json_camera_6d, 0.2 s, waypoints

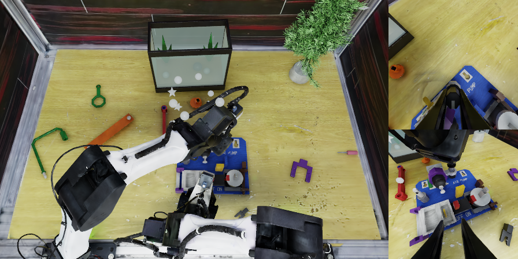R 29 172 789, 27 -45 85, 94 32 -13, 31. L 89 15 852, 42 -5 90, 70 66 -29, 20. Camera 857, 1 -42 -91
{"right": {"position": [0.029, 0.172, 0.789], "rotation": [0.213, -0.832, -0.513, 0.939, 0.320, -0.128], "gripper": 0.031}, "left": {"position": [0.089, 0.015, 0.852], "rotation": [0.579, -0.752, -0.316, 0.696, 0.657, -0.289], "gripper": 0.020}}

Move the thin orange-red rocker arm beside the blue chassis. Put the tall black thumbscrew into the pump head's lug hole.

{"right": {"position": [0.029, 0.172, 0.789], "rotation": [0.204, -0.834, -0.513, 0.939, 0.315, -0.138], "gripper": 0.032}, "left": {"position": [0.089, 0.021, 0.865], "rotation": [0.584, -0.750, -0.310, 0.694, 0.660, -0.289], "gripper": 0.013}}
